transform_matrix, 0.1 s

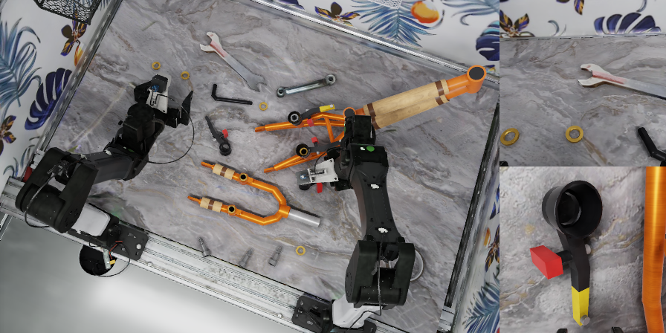R 347 -179 67, 9 14 -99, 82 55 15, 29. L 395 278 101, 94 1 -33, 0 -100 -3, 94. Camera 15 -73 1181, 23 8 -97, 35 -94 0
right matrix: -0.561 0.823 0.089 0.347 0.825 0.548 0.139 -0.179 0.065 0.152 -0.986 0.067; gripper: 0.029
left matrix: 0.330 -0.002 0.944 0.395 -0.033 -0.999 0.010 0.278 0.943 -0.034 -0.330 0.101; gripper: 0.094

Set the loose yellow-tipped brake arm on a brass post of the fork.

right matrix: -0.560 0.826 0.068 0.341 0.825 0.549 0.133 -0.180 0.072 0.130 -0.989 0.065; gripper: 0.028
left matrix: 0.329 -0.002 0.944 0.395 -0.033 -0.999 0.010 0.278 0.944 -0.034 -0.329 0.101
